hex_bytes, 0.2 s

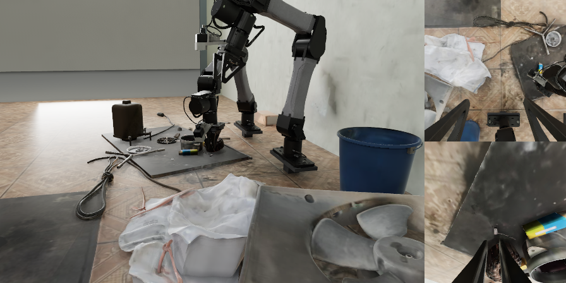R -6 364 1242, 4 100 0, -91 4 42, 21. L 24 77 987, -41 91 -10, -22 0 98, 92. Camera 410, 0 27 96, 100 0 0

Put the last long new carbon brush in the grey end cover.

7FB7FC80A8007F7800C2A800800800800800800000
